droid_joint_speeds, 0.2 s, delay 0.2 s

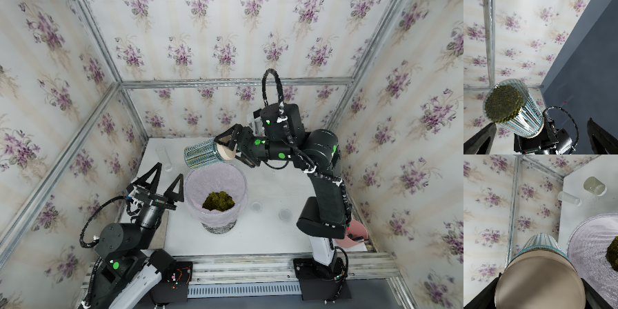R joints 54 118 178 -87 -5 68, 231 56 487, 45 78 -45, 10 -54 -84, 75. L joints -34 18 40 0 -11 -100, 173 219 442, 86 -36 38, -25 36 90, 92. Camera -127 53 878, 64 -2 -77, -2 -100 0

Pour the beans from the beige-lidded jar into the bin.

[0.01, 0.08, 0.18, -0.08, 0.00, 0.01, 0.37, 0.00, 0.00, 0.00, 0.00, 0.00, 0.00, 0.00]
